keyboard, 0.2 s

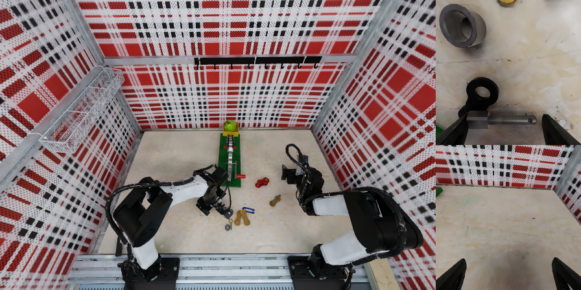R 363 707 447, 7 34 94, 100 -7 -5, 93. L -33 788 296, 9 99 7, -67 11 -74, 79. Camera 806, -1 77 64, 100 1 0

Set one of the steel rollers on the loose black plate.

L> x1
